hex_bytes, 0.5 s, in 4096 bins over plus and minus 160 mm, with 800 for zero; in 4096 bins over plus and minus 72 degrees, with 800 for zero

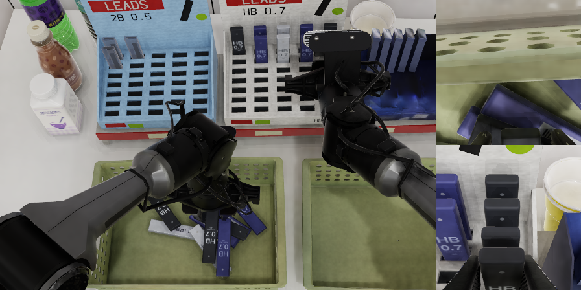R 98 742 508, 3 53 85, 100 0 -3, 19. L -95 844 314, -6 100 -4, 100 6 -7, 30. Camera 879, -9 89 45, 99 10 0

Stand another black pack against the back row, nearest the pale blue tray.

78D7FD842800800800EC4800800800800800800B38
